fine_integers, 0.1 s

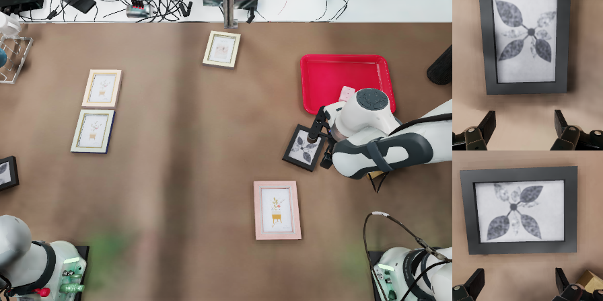R 369 -339 37, -1 0 -100, 91 -42 0, 89. L 242 919 45, -1 0 -100, -92 -39 1, 75. Camera 10 -22 973, 36 3 -93, 2 -100 -3
36879,-33867,3744,26480,16898,-101,8860,24202,91864,4537,26187,-17328,-170,7457

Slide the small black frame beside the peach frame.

36882,-33865,3742,26473,16912,-91,8900,24282,91906,4113,26188,-17325,-140,7430
